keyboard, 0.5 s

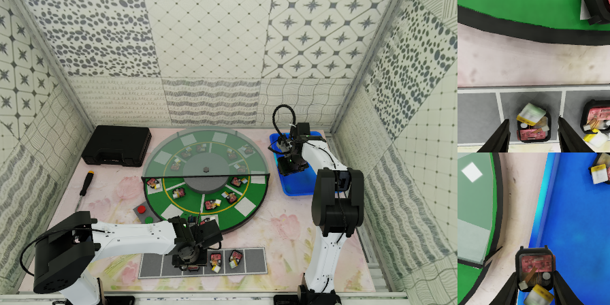R 231 798 565, -13 95 29, 95 3 32, 36. L -104 850 245, 2 100 8, 100 -3 4, 50. Camera 874, 1 77 63, 100 -1 0

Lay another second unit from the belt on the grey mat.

R> a46 r1 s26 q3 x17 L> d5 r26 w5
